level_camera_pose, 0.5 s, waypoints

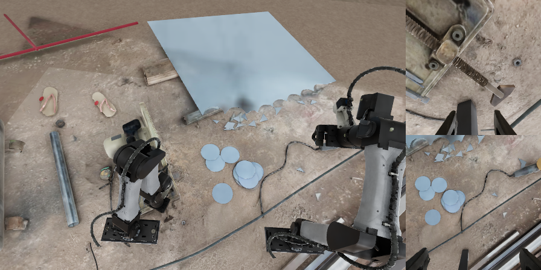R 423 607 365, 4 88 48, 100 -1 -7, 93. L -182 1061 254, 4 100 2, 91 -3 -41, 40. Camera 1224, 1 85 52, 100 -2 0
R606652341504588548600499493093 L455765313504600502591497459040

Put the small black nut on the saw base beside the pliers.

L481781310470593478558500419040
